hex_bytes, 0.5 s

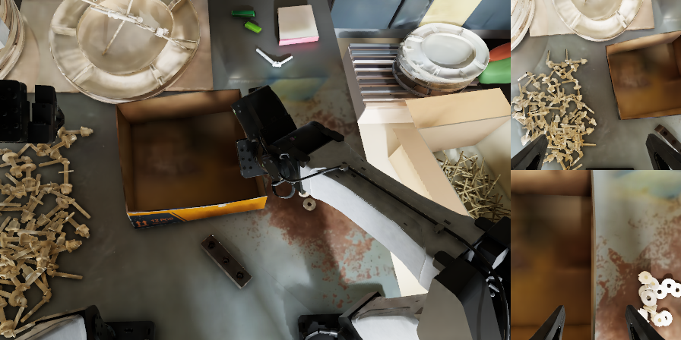R 63 590 320, -6 87 49, 97 -5 22, 57. L -274 395 251, -3 88 48, 100 2 3, 95. Camera 717, 8 90 43, 100 -9 0

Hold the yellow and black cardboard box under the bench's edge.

6F07DDABA80C8007EA8E0800800800800800800000
